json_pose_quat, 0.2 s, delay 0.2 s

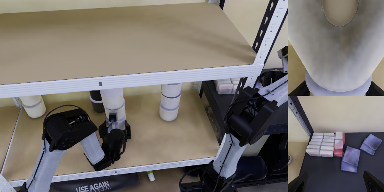R 276 -592 298, 84 0 -54, 0 -100 -1, 95. L 335 21 47, 98 -8 -16, -8 -100 -2, 87. Camera -346 -19 880, 71 -9 -70, -13 -99 0
{"right": {"position": [0.276, -0.592, 0.298], "rotation": [0.003, -0.878, 0.003, -0.479], "gripper": 0.095}, "left": {"position": [0.335, 0.021, 0.047], "rotation": [0.019, 0.762, -0.038, 0.646], "gripper": 0.087}}

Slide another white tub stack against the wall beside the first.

{"right": {"position": [0.276, -0.592, 0.299]}, "left": {"position": [0.319, 0.075, 0.049], "rotation": [-0.030, 0.765, -0.029, 0.643], "gripper": 0.076}}
